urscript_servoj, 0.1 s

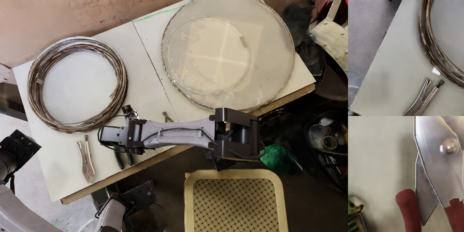R joints 61 107 76 -47 8 62, 202 97 48, 20 11 -97, -3 -99 -11, 15. L joints 30 76 87 -74 3 4, 260 373 257, 41 18 -89, 42 -91 0, 80. Camera 70 10 796, 19 -9 -98, -42 -91 0
servoj([1.0655, 1.8653, 1.3178, -0.8169, 0.1365, 1.0884]) # right
rq_move(213) # right
servoj([0.5178, 1.3244, 1.5269, -1.2954, 0.0540, 0.0733]) # left
rq_move(33) # left

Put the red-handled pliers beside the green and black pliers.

servoj([1.0672, 1.9401, 1.3270, -0.8718, 0.1670, 1.1219]) # right
rq_move(255) # right
